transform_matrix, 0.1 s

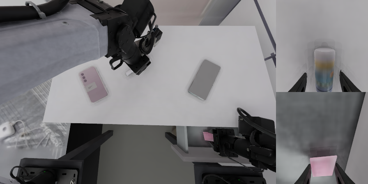R 128 -336 51, -1 0 -100, -100 1 1, 40. L 430 13 185, 22 -24 -94, -74 -67 0, 56. Camera 229 7 553, 21 2 -98, 3 -100 -1
right matrix: -0.010 -1.000 -0.013 0.128 -1.000 0.009 0.005 -0.336 -0.004 0.013 -1.000 0.051; gripper: 0.040
left matrix: 0.631 -0.743 0.221 0.430 -0.702 -0.669 -0.244 0.013 0.330 -0.001 -0.944 0.185; gripper: 0.056

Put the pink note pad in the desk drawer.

right gripper: 0.052
left matrix: 0.632 -0.743 0.221 0.430 -0.702 -0.669 -0.244 0.013 0.329 -0.001 -0.944 0.185; gripper: 0.048
